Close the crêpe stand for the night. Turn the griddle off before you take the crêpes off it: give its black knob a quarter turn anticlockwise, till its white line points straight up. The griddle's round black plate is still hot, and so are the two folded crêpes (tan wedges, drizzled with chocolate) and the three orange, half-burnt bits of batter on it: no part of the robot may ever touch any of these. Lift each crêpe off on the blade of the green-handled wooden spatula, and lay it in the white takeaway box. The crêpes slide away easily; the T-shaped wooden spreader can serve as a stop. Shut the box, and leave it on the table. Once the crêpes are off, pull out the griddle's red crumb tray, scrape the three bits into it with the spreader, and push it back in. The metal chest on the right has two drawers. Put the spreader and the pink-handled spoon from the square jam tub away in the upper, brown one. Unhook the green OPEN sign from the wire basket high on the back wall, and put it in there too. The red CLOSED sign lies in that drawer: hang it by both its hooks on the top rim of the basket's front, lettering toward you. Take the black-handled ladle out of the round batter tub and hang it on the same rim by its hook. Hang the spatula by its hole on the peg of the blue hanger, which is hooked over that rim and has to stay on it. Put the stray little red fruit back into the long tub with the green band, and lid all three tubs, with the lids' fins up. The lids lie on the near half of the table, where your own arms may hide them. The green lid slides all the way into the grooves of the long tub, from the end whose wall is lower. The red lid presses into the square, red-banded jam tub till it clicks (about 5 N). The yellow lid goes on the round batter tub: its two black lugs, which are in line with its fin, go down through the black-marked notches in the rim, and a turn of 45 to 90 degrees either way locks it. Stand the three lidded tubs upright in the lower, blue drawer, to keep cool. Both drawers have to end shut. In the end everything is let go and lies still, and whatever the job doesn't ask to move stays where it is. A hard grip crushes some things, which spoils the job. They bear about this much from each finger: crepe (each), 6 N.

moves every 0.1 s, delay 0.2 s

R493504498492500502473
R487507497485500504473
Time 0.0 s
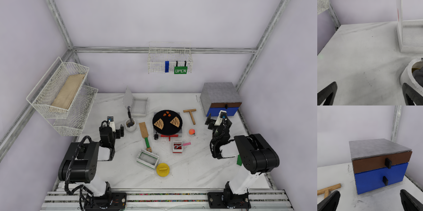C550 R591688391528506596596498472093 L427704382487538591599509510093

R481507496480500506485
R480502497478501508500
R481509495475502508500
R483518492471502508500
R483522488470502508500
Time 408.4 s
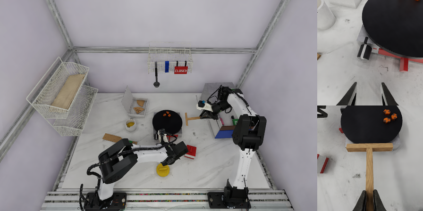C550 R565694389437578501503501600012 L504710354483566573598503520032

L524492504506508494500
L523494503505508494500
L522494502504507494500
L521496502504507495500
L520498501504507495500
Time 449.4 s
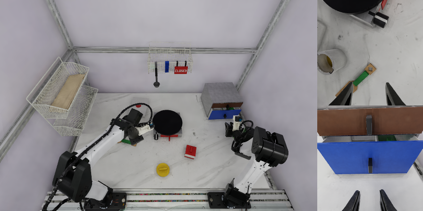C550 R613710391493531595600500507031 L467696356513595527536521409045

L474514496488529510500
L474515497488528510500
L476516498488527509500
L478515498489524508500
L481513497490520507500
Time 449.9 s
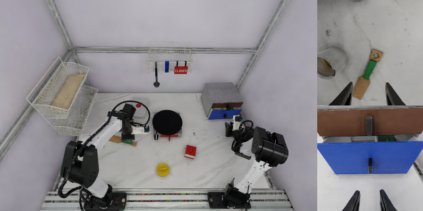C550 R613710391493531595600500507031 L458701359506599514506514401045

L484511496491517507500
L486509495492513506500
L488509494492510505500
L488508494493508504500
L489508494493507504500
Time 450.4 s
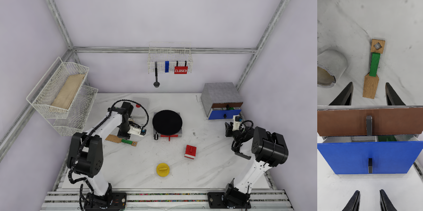C550 R613710391493531595600500507031 L453705362501600508485508402045

L489508494493506503500
L489508494493506503500
L491506492493504502500
L494504490494502502500
L496503489494500501500
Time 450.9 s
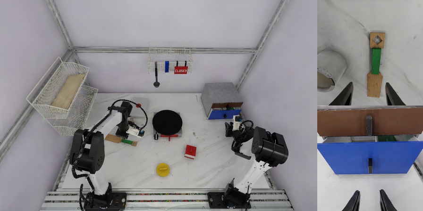C550 R613710391493530595600500507032 L450707364498600506476505403045

L497502489494499501500
L497502489494499501500
L497503489494499500500
L497503490495499500500
L498503493496499500500
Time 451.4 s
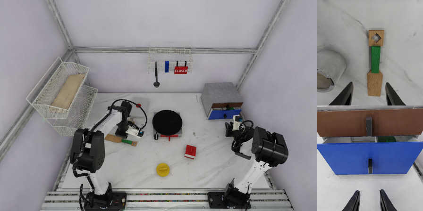C550 R614710391493530595600500507032 L449707362497600503475502403045

L499502495
L500501497
hold
hold
hold
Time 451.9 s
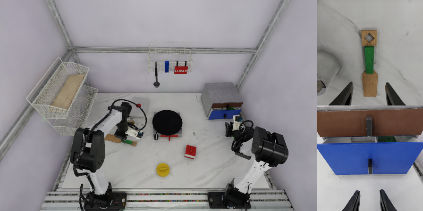C550 R614710391493530595600500507032 L448708361496600500475499403045

hold
R500503509 L501509501
R499505518 L500518501
R500507525 L499526501
R498513526 L499530500
R498519521497501502500 L500526503
R499520516496501503500 L500520505
R499518513496501503500 L500516505
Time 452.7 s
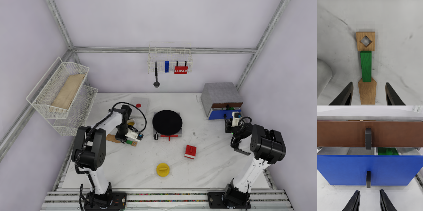C550 R614708399494527596600497507032 L448715360496600498476497403045

R499517511497501503500 L500515503
R498518510496501503500 L500514502
R498520509496500503500 L500514501
R498519510496500503500 L500514501
R498518509496500503500 L500514500
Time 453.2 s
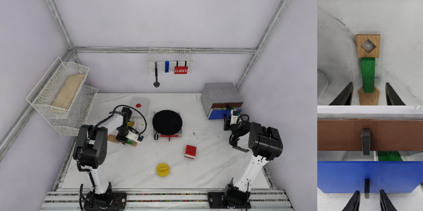C550 R614709403495527596600497506032 L448720361496600500476499403045

R497518507496500503500 L500511499
R497518504496500503500 L500507499
R498519502495500503500 L500505500
R498518501495500503500 L500504499
R498517501496500503500 L500504499
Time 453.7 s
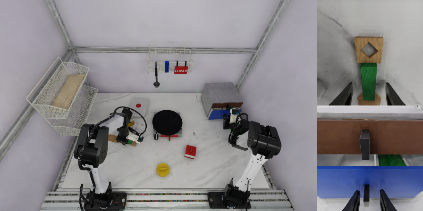C550 R614709405495526596600497506032 L448722362496600500477499403045

R498517501496500503500 L500504499
R498516501496500502500 L500504499
R498510500497500502500 L500503499
R499503500 L500502499
hold
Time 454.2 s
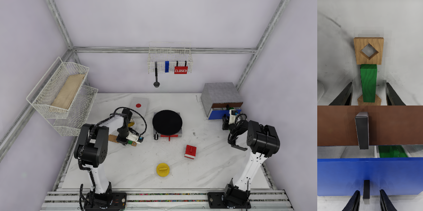C550 R614713405494529595600499506032 L448723361496600500476499403045

hold
hold
hold
hold
R500499500500500499474 L500500499500500500460
R500499500500500499474 L500500500500500500460
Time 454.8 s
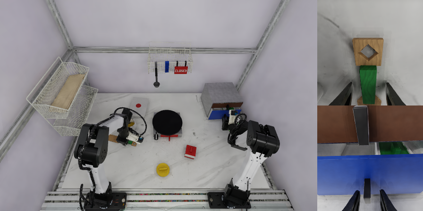C550 R613714405494530595600500506032 L448723361497600500476500403045

R500499501501500499488 L500500500500500500475
R502498500 L500500500500499500484
R502498500 L500500500500500500484
R502499500 L500499500500500500484
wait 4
R502499490
R502499480
R501499467 L500488500
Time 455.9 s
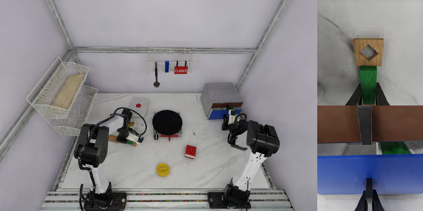C550 R613714405493530595600500507008 L448723361497600500476500403017

R502500457 L500477499
R502500454 L505463503503496497490
R501500456 L510451509506493494490
R500499467 L510455509507493494490
R500500466 L516456512509489491490
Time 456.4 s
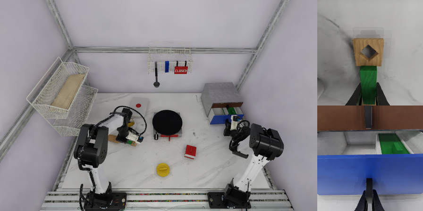C550 R614714392494529596600499506008 L448718361498600500477499403017

R500500462 L521460512510486488490
R501500455498499501500 L526457516512482485490
R501500453 L530452520515481483490
R500500457 L532450523516480482490
R499500460 L534450525516480481490
